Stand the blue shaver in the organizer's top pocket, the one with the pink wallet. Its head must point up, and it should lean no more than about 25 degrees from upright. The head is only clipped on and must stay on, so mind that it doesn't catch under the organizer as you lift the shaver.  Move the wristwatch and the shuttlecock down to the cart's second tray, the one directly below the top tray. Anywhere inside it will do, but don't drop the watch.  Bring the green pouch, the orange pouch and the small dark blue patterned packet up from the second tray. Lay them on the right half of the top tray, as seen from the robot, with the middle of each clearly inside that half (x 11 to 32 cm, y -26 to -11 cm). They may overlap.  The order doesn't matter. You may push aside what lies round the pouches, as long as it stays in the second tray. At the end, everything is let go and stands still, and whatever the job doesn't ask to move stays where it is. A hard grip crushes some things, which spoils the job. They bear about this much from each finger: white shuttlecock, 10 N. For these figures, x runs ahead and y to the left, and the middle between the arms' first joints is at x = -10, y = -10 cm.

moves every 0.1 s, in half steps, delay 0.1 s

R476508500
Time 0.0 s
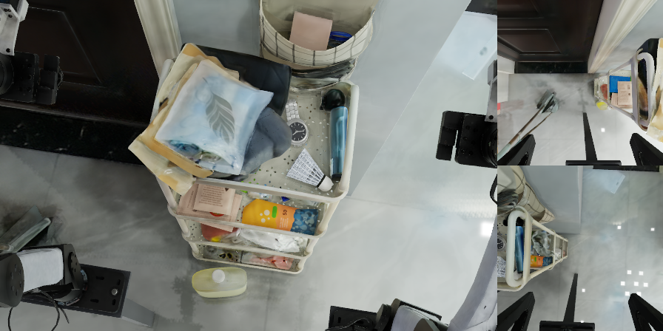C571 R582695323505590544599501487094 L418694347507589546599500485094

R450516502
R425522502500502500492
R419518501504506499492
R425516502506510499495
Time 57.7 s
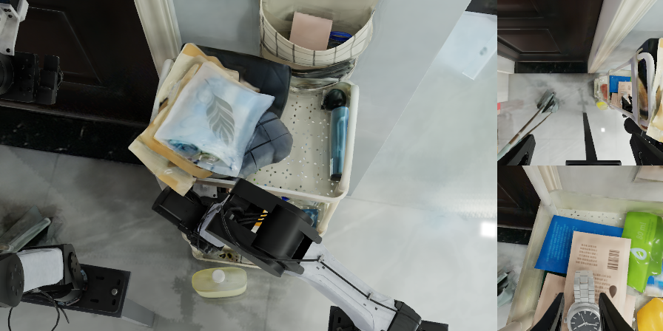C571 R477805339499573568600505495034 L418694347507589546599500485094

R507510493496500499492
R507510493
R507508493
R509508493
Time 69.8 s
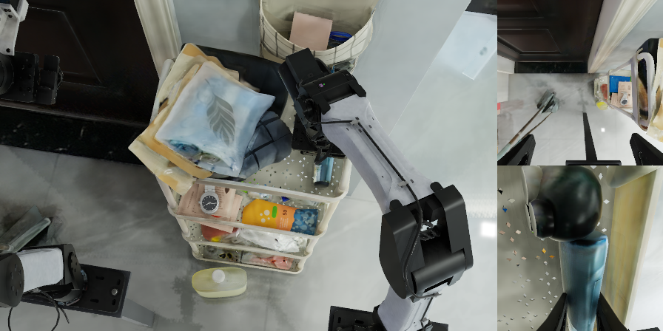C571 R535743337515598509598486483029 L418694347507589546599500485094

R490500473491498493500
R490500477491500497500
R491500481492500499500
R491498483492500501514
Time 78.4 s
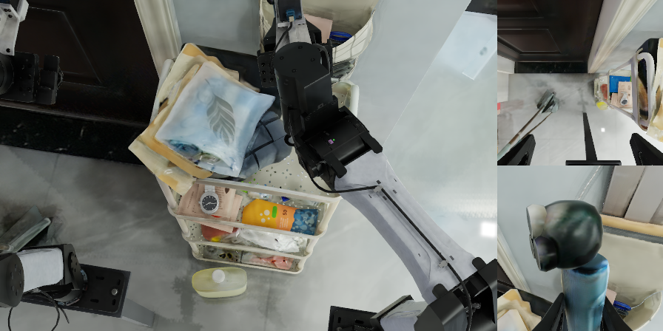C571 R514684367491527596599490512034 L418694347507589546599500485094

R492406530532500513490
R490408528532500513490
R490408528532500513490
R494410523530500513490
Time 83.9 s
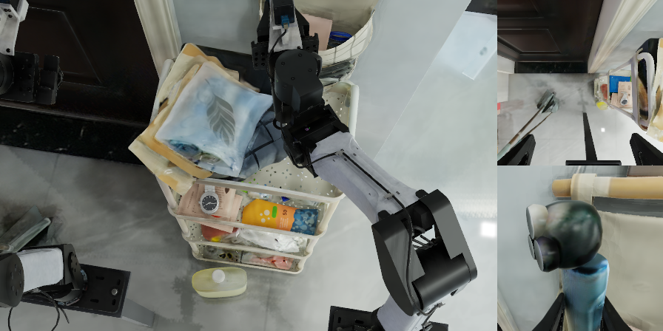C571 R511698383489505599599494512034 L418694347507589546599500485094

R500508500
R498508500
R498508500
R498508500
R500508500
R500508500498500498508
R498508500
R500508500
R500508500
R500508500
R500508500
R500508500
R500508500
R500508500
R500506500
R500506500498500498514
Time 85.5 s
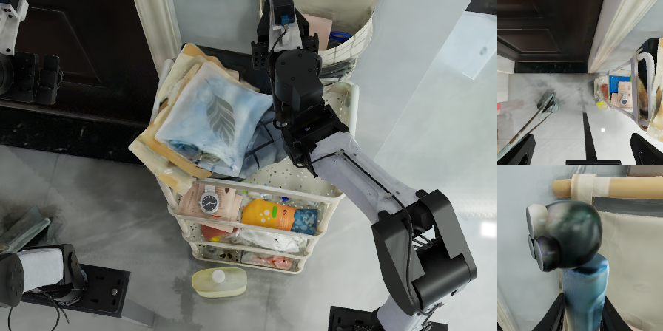C571 R511698383488505599599494512034 L418694347507589546599500485094

R500506500
R500506500498502498496
R504506499498502498488
R504506499498502498494
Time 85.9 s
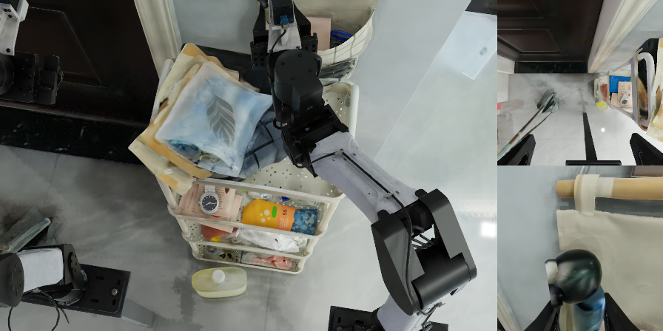C571 R510698383487505599599494513039 L418694347507589546599500485094

R502506500
R502506500
R502506500
R502504500
R502504500
R502504500
R502504500
R502504500498502498510
R500504500498502498510
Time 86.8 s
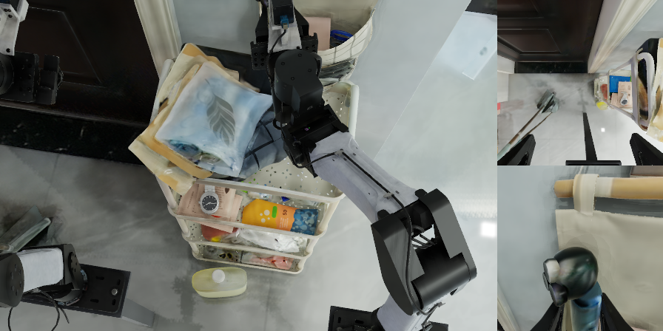C571 R510698383487505599599494513037 L418694347507589546599500485094

R502504500498502498512
R504504501498502498507
R507500483498502498505
R511494464
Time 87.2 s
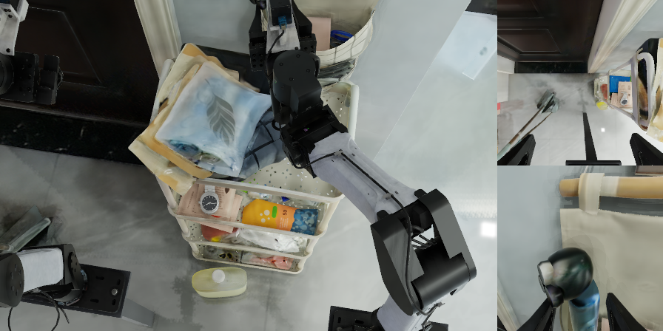C571 R510699382487506599599494513051 L418694347507589546599500485094

R511492444
R514486431
R510476420493506505500
R513464413489508508500
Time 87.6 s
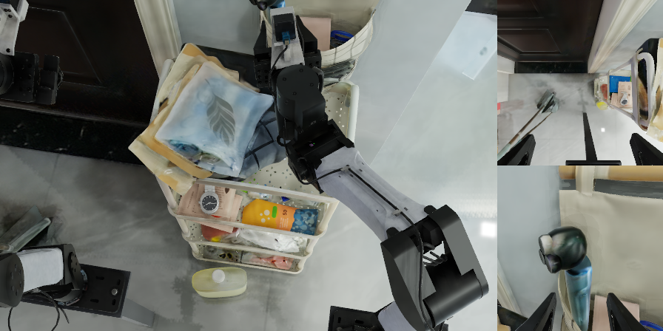C571 R512702375489512599599491512052 L418694347507589546599500485094

R512454421491508509500
R516450419488512512500
R519454416482514513500
R517458425484514513500
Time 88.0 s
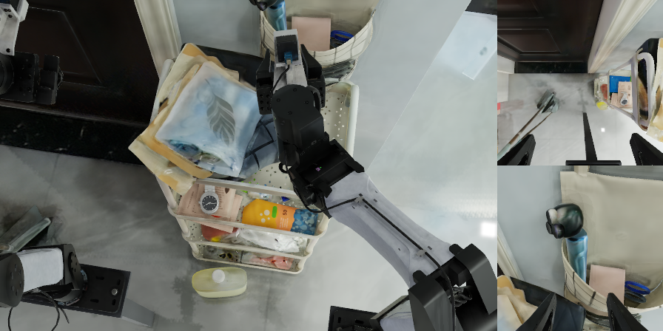C571 R514703362493525597599492509052 L418694347507589546599500485094

R518452422482516513500
R519448424482516515500
R517446425484516515500
R516450433488514516500
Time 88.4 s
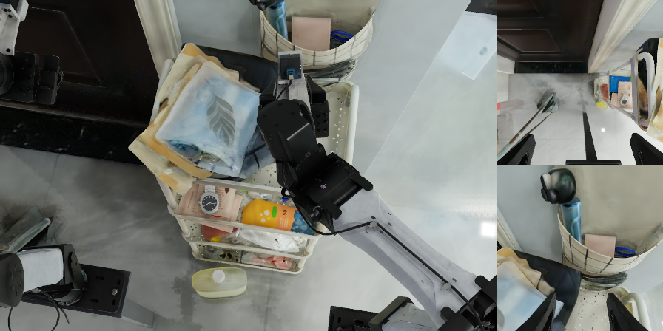C571 R516705350500542591600492503052 L418694347507589546599500485094

R513458443492512515500
R509460454496510515500
R504456463500508516500
R500446472505506517500
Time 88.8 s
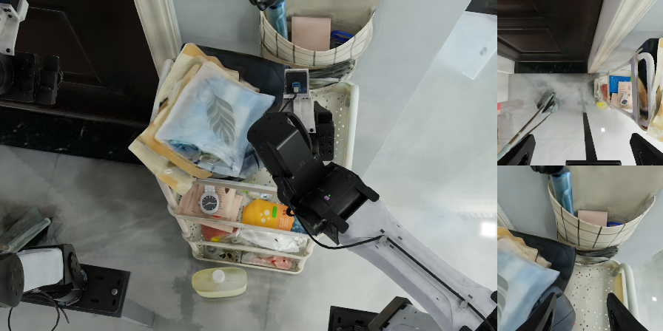C571 R519707341506553585600491499052 L418694347507589546599500485094

R499442480509506519500
R496440485511504519500
R494440487513504518500
R492438487513504518500
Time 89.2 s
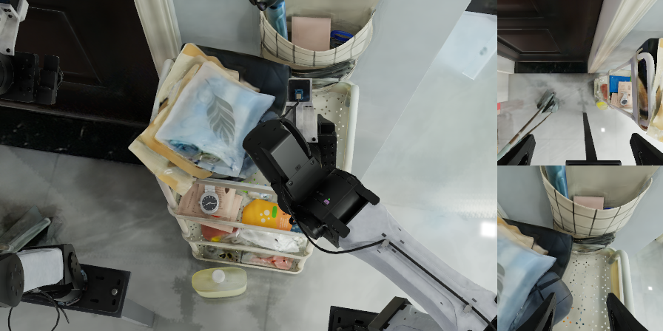C571 R520709336508558581600491497052 L418694347507589546599500485094

R492436489513504518500
R491434495515502520500
R490436502517502520500
R488438504519500517500
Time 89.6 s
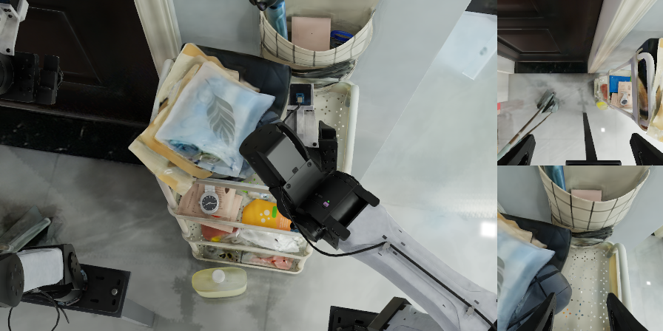C571 R521709334509560579599491495052 L418694347507589546599500485094

R487436506521500517500
R487436506521500519500
R487436508521500519500
R487440510519500517500
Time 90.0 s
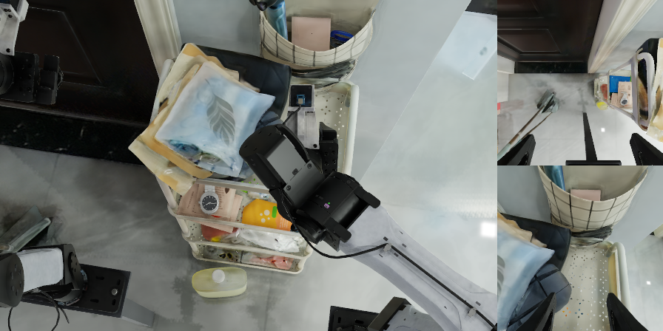C571 R521708334509559580600492495052 L418694347507589546599500485094

R489456510514500514500
R491480507507500507500
R494498503
R496504501
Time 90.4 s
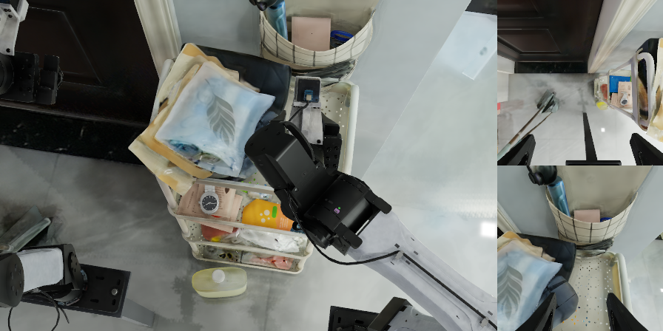C571 R519700335505554584600500494052 L418694347507589546599500485094

R498506500
R500506500
R500506500
R500506500
R500506500
R500506500
R500506500
R500504500
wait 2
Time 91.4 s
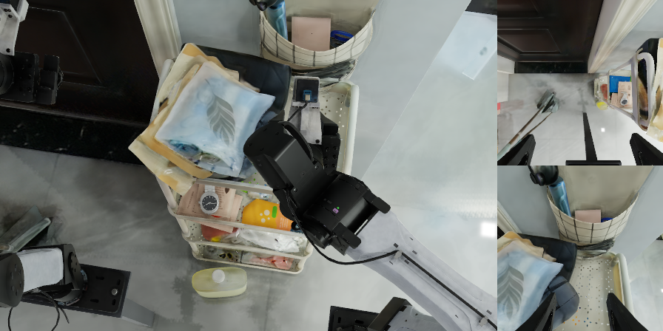C571 R519701335505554584600500494052 L418694347507589546599500485094

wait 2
R502514471490502500500
R503526443480504501500
R506534420474506502500
R512528433478508501500
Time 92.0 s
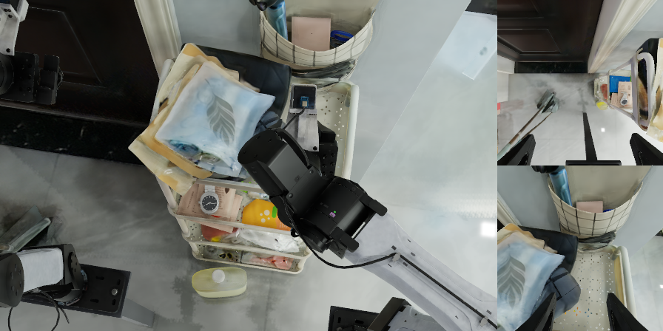C571 R518703330505558581600499495052 L418694347507589546599500485094

R519530430476510502500
R520532424474510502500
R516534410472510504500
R517528427476508504500
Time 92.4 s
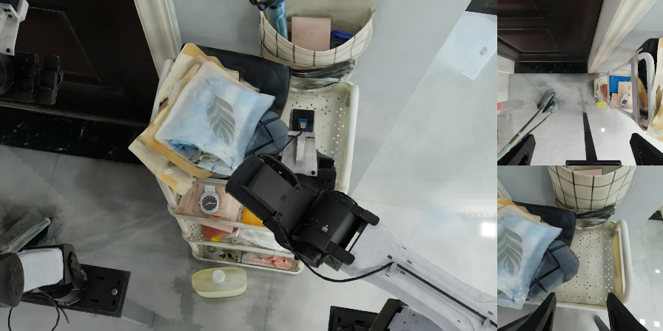C571 R518708320507567574600499492052 L418694347507589546599500485094

R519534426474510504500
R519540424474510504500
R512548411470510505500
R515542429476508504500
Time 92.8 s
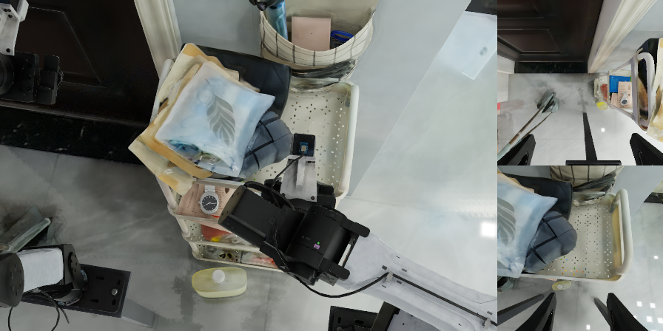C571 R518713310507574566599500489052 L418694347507589546599500485094

R518558436478510501500
R517574443480508499500
R511586440482506499500
R507568452486506498500
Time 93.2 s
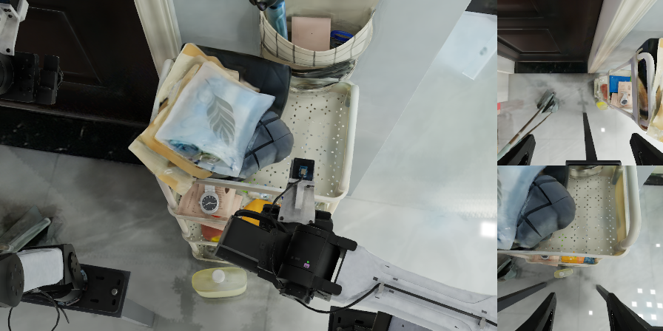C571 R517721301508580560599500487052 L418694347507589546599500485094

R501568467490506502500
R495576479494506503500
R493596479496504499500
R493578481
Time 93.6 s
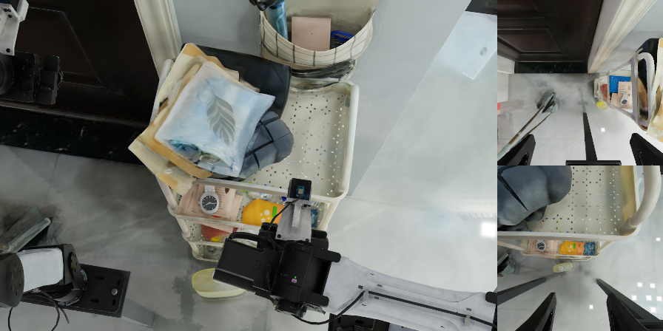C571 R517731296508582557599500485052 L418694347507589546599500485094

R488574486
R486576488
R486592486500502500500
R492576487
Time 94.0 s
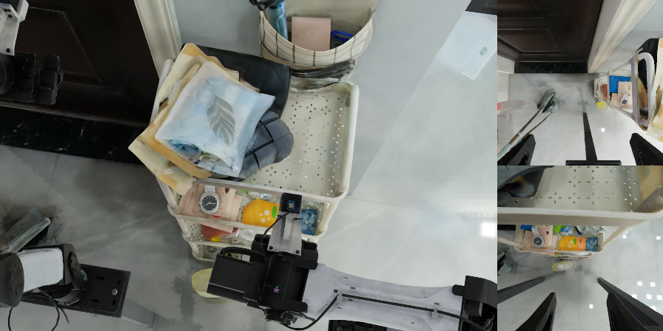C571 R514743294509582556599500485052 L418694347507589546599500485094

R488574490
R489574492503502504500
R490590489504500499500
R497570492
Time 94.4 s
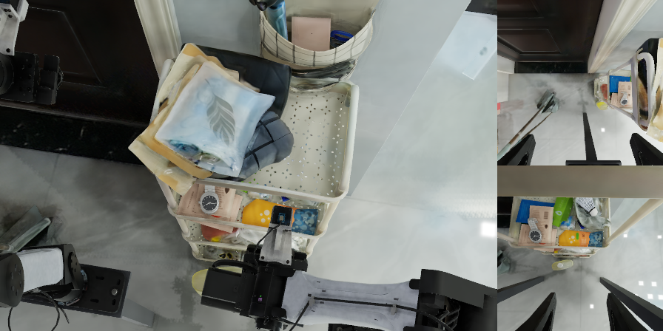C571 R512755293509582556599500485052 L418694347507589546599500485094

R492568499
R486568504507502503500
R488586504508502499500
R498568502506500497500
